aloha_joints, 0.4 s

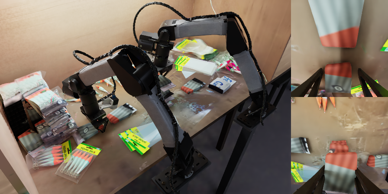R joints 38 124 114 -72 4 34, 361 43 117, 15 3 -99, 7 -100 -2, 59. L joints 22 123 90 -60 4 111, 367 362 22, -2 -9 -100, -100 -2 2, 82. Camera -257 588 705, 61 -47 -65, -61 -79 -1
[0.381, 2.143, 1.563, -1.040, 0.076, 1.934, 0.88, 0.671, 2.169, 1.988, -1.256, 0.071, 0.601, 0.63]

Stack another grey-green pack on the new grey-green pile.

[0.383, 2.157, 1.572, -1.017, 0.078, 1.936, 0.87, 0.662, 2.238, 2.008, -1.233, 0.048, 0.543, 0.52]
